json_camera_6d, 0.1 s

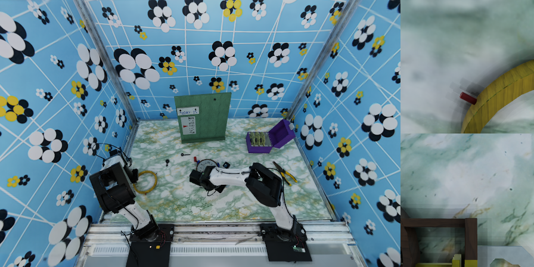R 114 262 908, 40 16 90, 76 49 -42, 15. L -377 275 910, 0 62 78, 97 -20 16, 29. Camera 893, -2 -64 -77
{"right": {"position": [0.114, 0.262, 0.908], "rotation": [0.513, -0.855, -0.077, 0.760, 0.495, -0.422], "gripper": 0.015}, "left": {"position": [-0.377, 0.275, 0.910], "rotation": [-0.250, -0.756, 0.604, 0.968, -0.197, 0.155], "gripper": 0.029}}

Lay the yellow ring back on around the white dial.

{"right": {"position": [0.115, 0.264, 0.908], "rotation": [0.525, -0.848, -0.068, 0.752, 0.500, -0.428], "gripper": 0.000}, "left": {"position": [-0.374, 0.282, 0.910], "rotation": [-0.258, -0.741, 0.620, 0.966, -0.208, 0.154], "gripper": 0.028}}
